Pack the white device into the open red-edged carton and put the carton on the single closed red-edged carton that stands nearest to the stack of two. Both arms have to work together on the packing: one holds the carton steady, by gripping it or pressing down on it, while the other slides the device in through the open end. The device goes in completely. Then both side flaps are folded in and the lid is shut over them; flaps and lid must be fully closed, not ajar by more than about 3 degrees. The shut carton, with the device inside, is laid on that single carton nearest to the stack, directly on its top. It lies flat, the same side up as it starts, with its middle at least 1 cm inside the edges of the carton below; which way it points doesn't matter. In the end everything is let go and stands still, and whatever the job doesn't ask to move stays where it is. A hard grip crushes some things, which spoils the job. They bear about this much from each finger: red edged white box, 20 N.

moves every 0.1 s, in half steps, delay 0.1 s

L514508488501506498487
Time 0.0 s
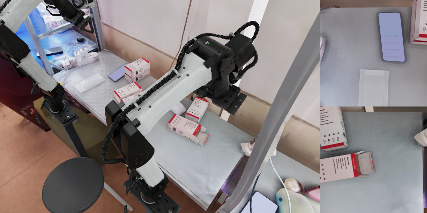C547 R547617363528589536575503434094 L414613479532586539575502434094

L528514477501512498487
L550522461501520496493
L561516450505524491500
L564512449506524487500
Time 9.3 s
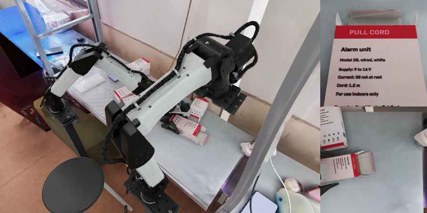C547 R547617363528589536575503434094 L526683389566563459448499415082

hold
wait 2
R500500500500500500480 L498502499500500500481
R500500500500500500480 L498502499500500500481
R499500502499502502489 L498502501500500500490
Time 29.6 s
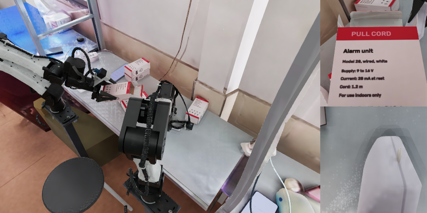C547 R509681393512588546468548418031 L453654415592539503495518402065

R506484533544484480500
R505484525541486481500
R502486520539486483500
R502486521531488487500
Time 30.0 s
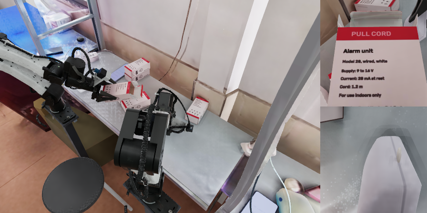C547 R509681393514579560477561425031 L453654415592539503495518402065

R500488519529488488500
R502488515529488488500
R501490511528488490500
R500490513524490491500
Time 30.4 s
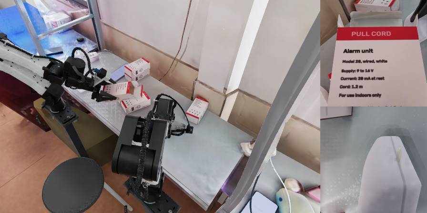C547 R509681392515573567483569430031 L453654415592539503495518402065

R499490516519492493500
R500488519516494495500
R499490516514494496500
R499490516514494496500
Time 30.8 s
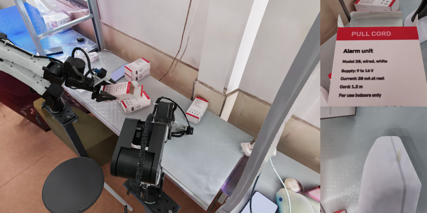C547 R509681392515570570485571432031 L453654415592539503495518402065

R499490516514496496500
R501490517513496498500
R501490517511498497500
R502488515509498499500
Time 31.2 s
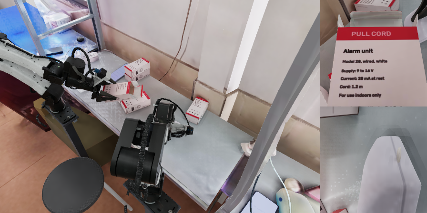C547 R509681392515568572487573433031 L453654415592539503495518402065

R502488515507498498500
R501490511506500500500
R501494509
R501496504
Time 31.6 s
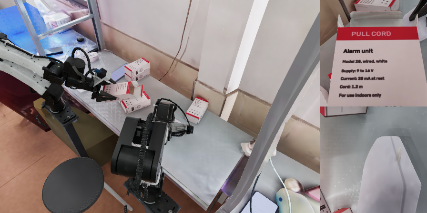C547 R509680394515566574488575435031 L453654415592539503495518402065

hold
hold
hold
hold
R500500500500500500529
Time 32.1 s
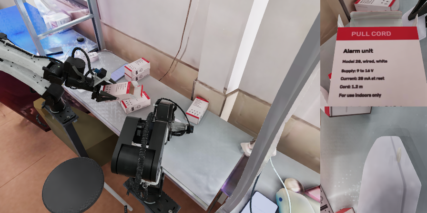C547 R509680394515565574488576436031 L453654415592539503495518402065

R500498500500500500529
R499496496499500502518
R497494489
R496484478
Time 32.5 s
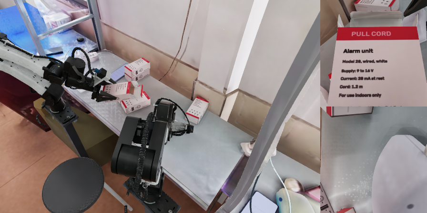C547 R509679394515565575488576436059 L453654415592539503495518402065

R494476467
R491478455493502502500
R489490446487500502500
R491504447477500508500
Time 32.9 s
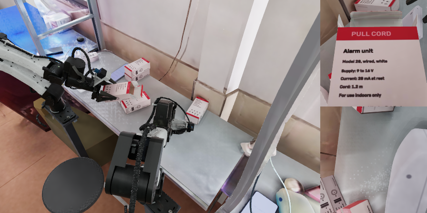C547 R509672393516560579489580441059 L453654415592539503495518402065

R494510452467500511500
R502510467455500516500
R506502481450498518500
R507508485443496522500
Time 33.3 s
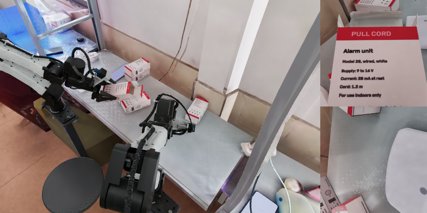C547 R510670390514568572485574434059 L453654415592539503495518402065

R503520478435494526500
R499522470433492528500
R495520467433492528500
R493518462432490529500
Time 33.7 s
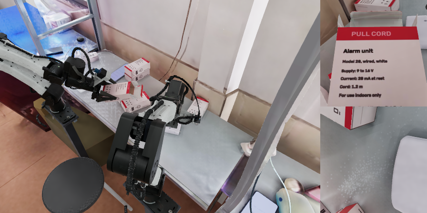C547 R513668393507584554477554419059 L453654415592539503495518402065

R492518458432490529500
R487516454445492523500
R484514449447492523500
R484510449444492525500
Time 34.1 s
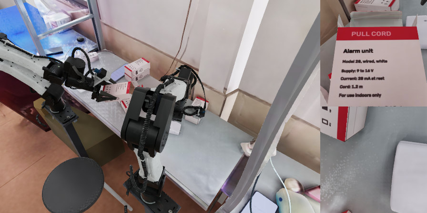C547 R516669395497594535475534409059 L453654415592539503495518402065

R488506457449494522500
R488506457451494523500
R482504449451494523500
R482502449459496519500
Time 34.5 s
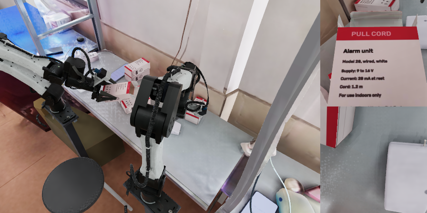C547 R517669396490597520474517405059 L453654415592539503495518402065

R480502448466496515500
R477502445471496512500
R481500452476496511500
R483500459478496510500
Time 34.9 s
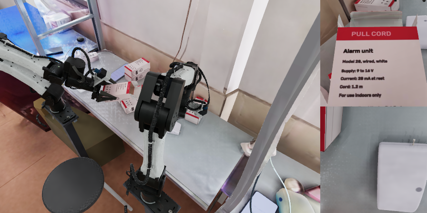C547 R517669395487598513474510404059 L453654415592539503495518402065

R485500462480498511500
R484502464481498509500
R486502464483498507500
R488500471486498506500
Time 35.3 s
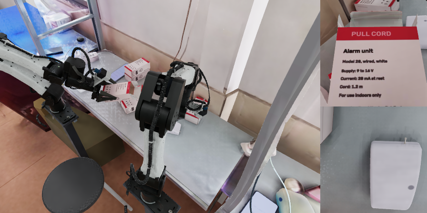C547 R516669393485598509475505403059 L453654415592539503495518402065

R490500478490500505500
R493500488495500503500
R496500493
hold
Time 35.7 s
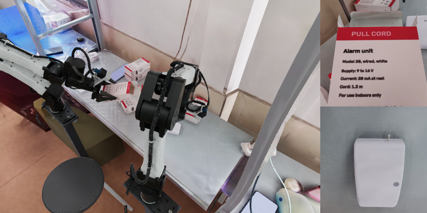C547 R515669390483598504476500403059 L453654415592539503495518402065

hold
hold
hold
R506508502500502500532
R509516505500502500532
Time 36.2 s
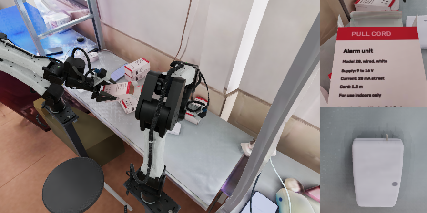C547 R515669390483598504476500403067 L453654415592539503495518402065

R517534505500502500516
R522550505
R522560505
R520562508
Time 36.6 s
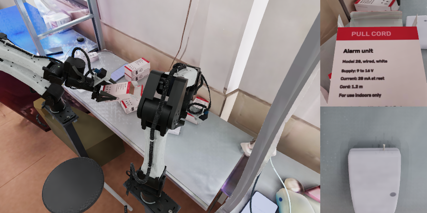C547 R517673389482598502474497403091 L453654415592539503495518402065

R517544514507498496500
R514540517507498496500
R511538518507500496500
R508538515507500496500
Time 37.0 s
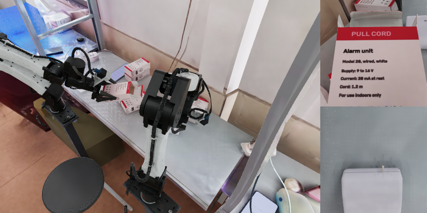C547 R518679388481598502474497403091 L453654415592539503495518402065

R507538511505500497500
R507534511505500497500
R509532513505500497500
R507532511505500497500
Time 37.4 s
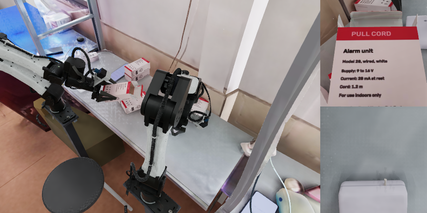C547 R518683388481598502474497403091 L453654415592539503495518402065

R506530508505500497500
R505530506505500497500
R505524506505500497500
R506520508505500497500
